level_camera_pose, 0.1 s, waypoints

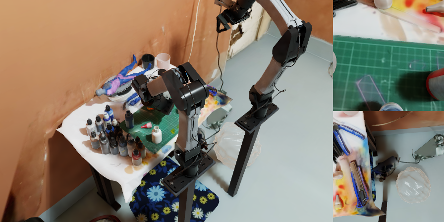R 248 716 1132, -30 90 33, 74 0 67, 92. L 14 968 918, 45 73 52, 79 -4 -62, 20. Camera 1018, 0 74 67, 100 0 0
R562679533470590533574500567092 L504742479545573552579496438020

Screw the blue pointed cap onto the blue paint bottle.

L499732481535577553586495450008
